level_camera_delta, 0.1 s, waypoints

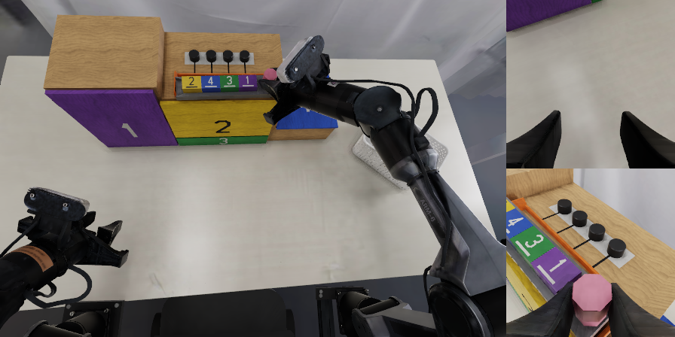R 72 428 317, -63 51 59, 64 -9 76, 24. L -226 497 46, 15 87 48, 95 1 -31, 43. Camera 707, 8 95 30, 100 -9 0

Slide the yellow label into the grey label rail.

R501513502490500498476 L501501500499501500501
